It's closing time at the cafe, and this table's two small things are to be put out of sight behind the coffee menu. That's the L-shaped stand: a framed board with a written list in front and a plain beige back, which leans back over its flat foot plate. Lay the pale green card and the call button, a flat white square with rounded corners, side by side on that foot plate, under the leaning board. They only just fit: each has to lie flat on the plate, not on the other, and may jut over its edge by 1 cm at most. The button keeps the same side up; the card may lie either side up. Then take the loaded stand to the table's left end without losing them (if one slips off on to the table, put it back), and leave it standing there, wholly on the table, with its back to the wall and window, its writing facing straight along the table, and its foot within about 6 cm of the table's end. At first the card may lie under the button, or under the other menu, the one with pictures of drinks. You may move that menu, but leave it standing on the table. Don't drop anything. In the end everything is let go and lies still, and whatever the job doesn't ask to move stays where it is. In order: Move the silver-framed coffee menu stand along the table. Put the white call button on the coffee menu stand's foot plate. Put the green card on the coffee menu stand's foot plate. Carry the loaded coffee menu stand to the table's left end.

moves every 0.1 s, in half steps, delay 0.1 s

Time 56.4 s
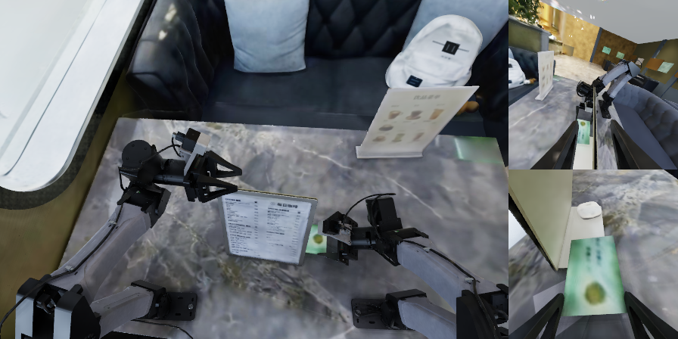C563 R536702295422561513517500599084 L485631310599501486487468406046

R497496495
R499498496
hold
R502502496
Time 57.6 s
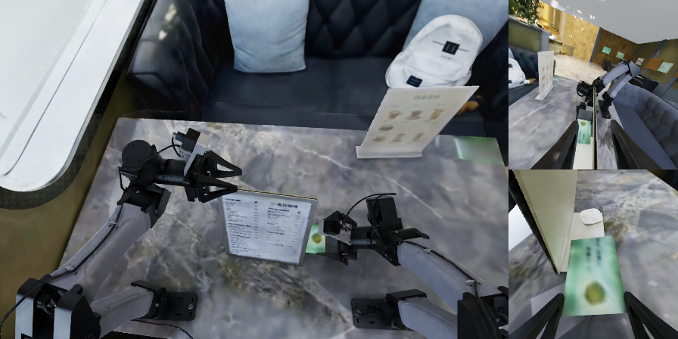C563 R535700295420559513516499599084 L485631310599501486487468406046

R489524484
R492520496
R494520502502506496490
R493524497499506496490
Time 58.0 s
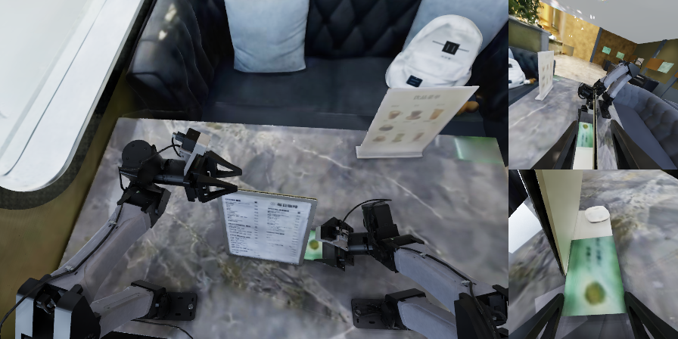C563 R533703291420558511515502599084 L485631310599501486487468406046

R493526497499504496490
R497520499
R501522502499504496490
R504524502498504494490
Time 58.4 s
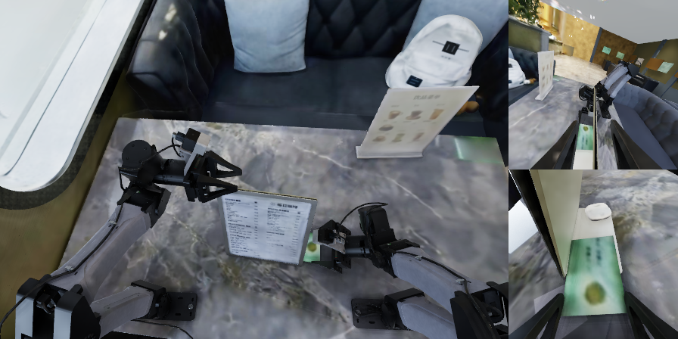C563 R532705290420559512516501599084 L485631310599501486487468406046

R504526502498504494490
R505526504498502494490
R505520507501502494490
R505514507501502494490
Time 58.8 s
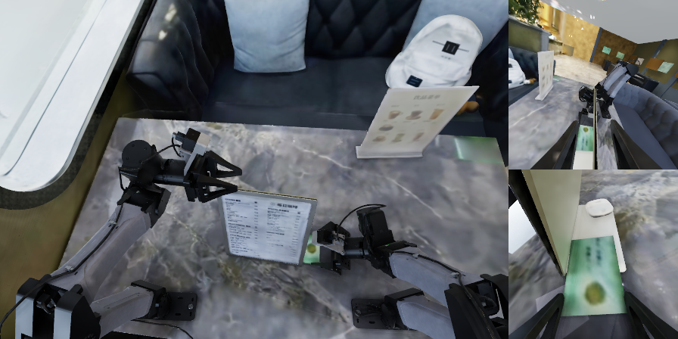C563 R531708290420559511516503599083 L485631310599501486487468406046

R505512504501504494490
R505512504501504494490
R505512504501502494490
R505512504500502493490
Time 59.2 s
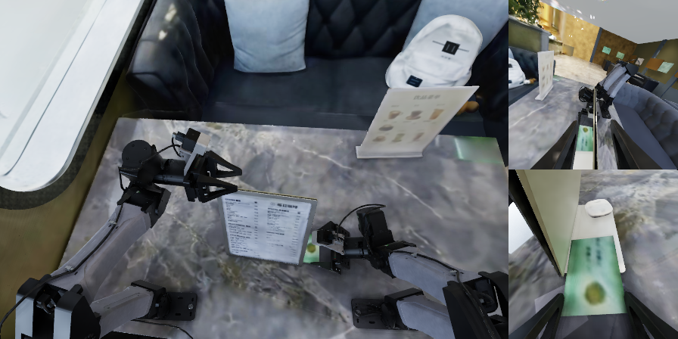C563 R531708290420559512516502599083 L485631310599501486487468406046

R505512504498502494514
R507512503498502494510
R507510503498502494508
R507510500498502494500
